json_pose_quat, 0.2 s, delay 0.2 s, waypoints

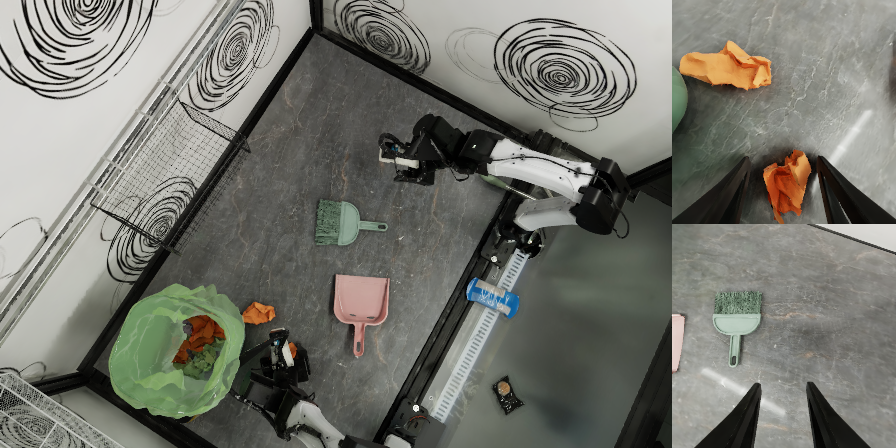R 325 -262 145, 51 25 -82, 42 -91 -1, 46. L 347 262 15, 35 -44 -82, -76 -65 2, 68. Camera 282 127 1224, 10 -17 -98, -86 -51 0
{"right": {"position": [0.325, -0.262, 0.145], "rotation": [0.068, -0.933, -0.205, -0.289], "gripper": 0.046}, "left": {"position": [0.347, 0.262, 0.015], "rotation": [0.134, 0.869, -0.396, 0.265], "gripper": 0.068}}

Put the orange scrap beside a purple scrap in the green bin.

{"right": {"position": [0.325, -0.262, 0.144], "rotation": [0.063, -0.934, -0.201, -0.290]}, "left": {"position": [0.345, 0.260, 0.013], "rotation": [0.138, 0.867, -0.396, 0.270], "gripper": 0.046}}
